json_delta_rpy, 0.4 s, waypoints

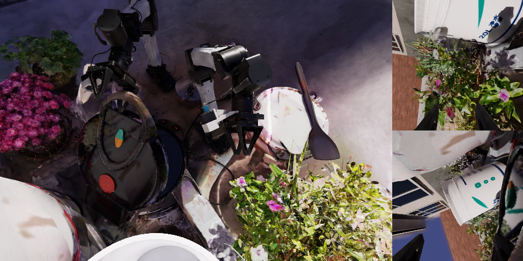R 314 136 473, 66 73 -18, -36 9 -93, 86. L 116 442 434, 59 72 -37, 4 -48 -88, 47. Camera 332 528 943, -28 -35 -89, -79 61 0

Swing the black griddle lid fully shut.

{"right": {"position": {"x": -44.2, "y": -22.6, "z": -42.0}, "rotation": {"roll": -6.8, "pitch": -0.9, "yaw": -5.6}, "grip": 0.90}, "left": {"position": {"x": -49.4, "y": 15.9, "z": 11.5}, "rotation": {"roll": 1.8, "pitch": 4.0, "yaw": 12.5}, "grip": 0.49}}
